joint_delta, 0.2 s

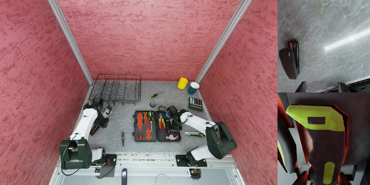R joints 26 86 47 -51 -1 28, 205 -203 28, -2 1 -100, -4 -100 -1, 43. L joints 3 74 57 -71 1 28, 207 313 115, 1 0 -100, -42 -91 0, 43. Camera -113 58 898, 62 0 -78, 1 -100 1

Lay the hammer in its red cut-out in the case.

R502498500493502502457 L500500500500500500501
